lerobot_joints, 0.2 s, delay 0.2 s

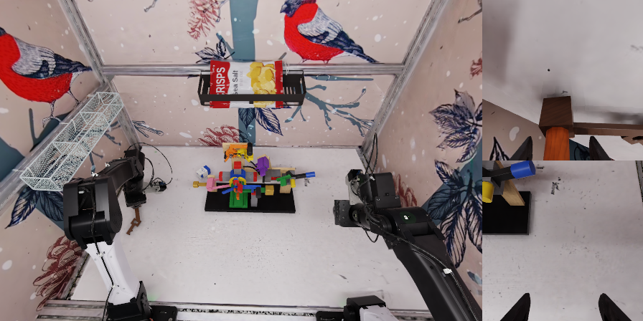R joints 8 54 59 -58 5 6, 249 -287 214, 60 0 -80, 0 -100 0, 59. L joints 13 113 81 -48 -20 76, 381 448 52, 8 38 -92, -87 -42 -25, 48. Camera -120 -6 802, 70 4 -72, 3 -100 -2
{"right_j1.pos": 7.7, "right_j2.pos": 53.9, "right_j3.pos": 59.3, "right_j4.pos": -58.3, "right_j5.pos": 5.2, "right_j6.pos": 5.7, "right_grip.pos": 64, "left_j1.pos": 12.6, "left_j2.pos": 112.7, "left_j3.pos": 81.4, "left_j4.pos": -48.2, "left_j5.pos": -20.2, "left_j6.pos": 76.1, "left_grip.pos": 53}

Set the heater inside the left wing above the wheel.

{"right_j1.pos": 7.7, "right_j2.pos": 53.9, "right_j3.pos": 59.3, "right_j4.pos": -58.3, "right_j5.pos": 5.2, "right_j6.pos": 5.7, "right_grip.pos": 65, "left_j1.pos": 12.6, "left_j2.pos": 112.6, "left_j3.pos": 81.4, "left_j4.pos": -47.7, "left_j5.pos": -20.3, "left_j6.pos": 76.1, "left_grip.pos": 9}
